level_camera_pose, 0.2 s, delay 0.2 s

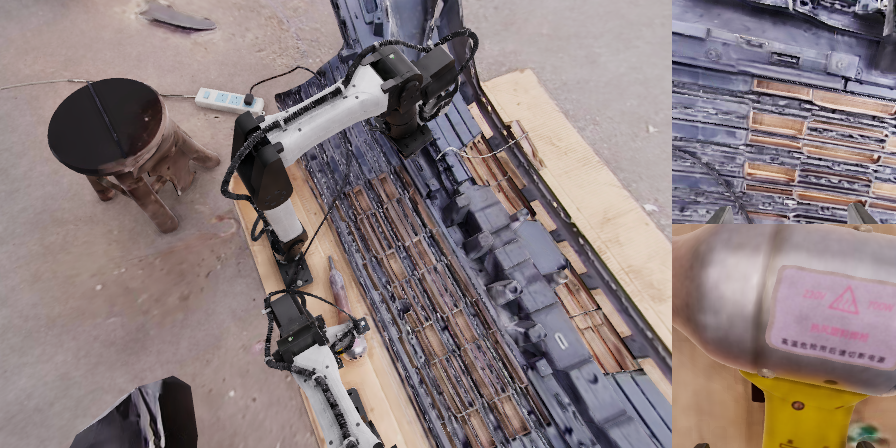R -29 835 52, 14 99 9, 41 2 -91, 67. L 147 640 447, 24 96 16, 58 -1 -82, 53. Camera 888, 0 92 38, 100 0 0
R493709263514599509541502409067 L537660362524596516558499418053

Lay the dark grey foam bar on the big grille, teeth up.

R496693261515599506542499409068 L550661355525595517551502414061
